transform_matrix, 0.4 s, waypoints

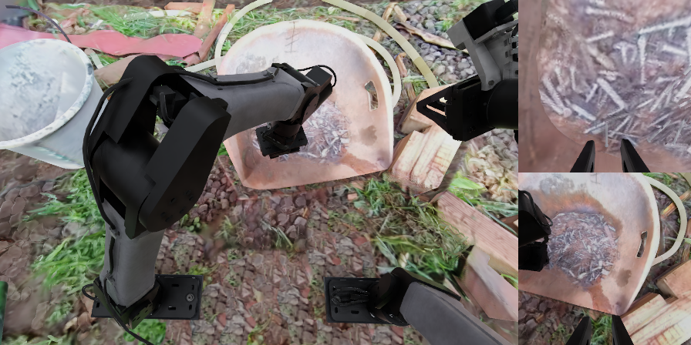R 298 -259 275, 60 28 -75, 41 -91 -1, 19. L 330 -33 43, 9 6 -99, 30 -95 -3, 24. Camera 53 0 590, 37 2 -93, 2 -100 -2
right matrix: 0.686 0.414 0.598 0.298 0.303 -0.910 0.282 -0.259 0.661 -0.012 -0.750 0.275; gripper: 0.019
left matrix: 0.950 0.301 0.088 0.330 0.297 -0.953 0.057 -0.033 0.101 -0.028 -0.995 0.043; gripper: 0.024

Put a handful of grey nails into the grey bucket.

right gripper: 0.020
left matrix: 0.950 0.301 0.078 0.326 0.297 -0.953 0.060 -0.030 0.093 -0.034 -0.995 0.033; gripper: 0.025
